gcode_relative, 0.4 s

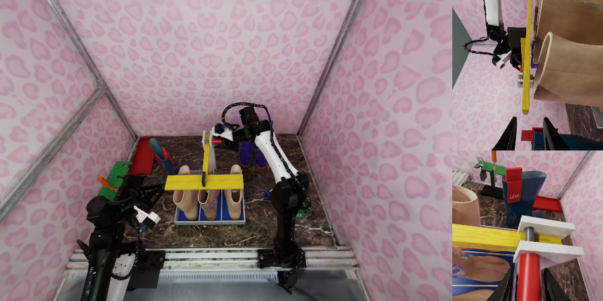R 408 -35 300, 11 86 -50, 97 0 23, 36. L 190 180 286, 56 -83 -1, -3 -1 -100, 29. Camera -112 -82 889, 63 1 -78, -1 -100 -2

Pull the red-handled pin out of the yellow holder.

T1 G91 G1 X-0.3 Y-0.3 Z0.0 A-0.3 B-0.2 C-0.2 S35.9
T2 G91 G1 X-0.2 Y0.5 Z-0.3 A0.3 B-0.2 C0.2 S28.0
